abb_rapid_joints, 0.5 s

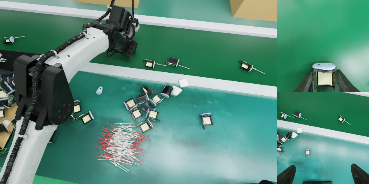R joints -14 76 98 -85 -6 -12, 266 -356 310, 47 0 -88, -1 -100 0, 94. L joints -26 157 139 -37 4 6, 582 16 2, 48 -31 -82, -54 -84 0, 41. Camera 113 3 509, 44 -2 -90, -5 -100 0
T_ROB_R: MoveAbsJ [-13.5,75.9,98.3,-85.1,-6.2,-11.5], vmax, fine, tool0;
T_ROB_R: g_MoveTo 94.0;
T_ROB_L: MoveAbsJ [-25.6,157.2,139.0,-37.3,3.8,5.8], vmax, fine, tool0;
T_ROB_L: g_MoveTo 40.6;

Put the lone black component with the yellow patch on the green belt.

T_ROB_L: MoveAbsJ [-24.9,160.0,143.1,-35.3,5.5,7.2], vmax, fine, tool0;
T_ROB_L: g_MoveTo 35.0;
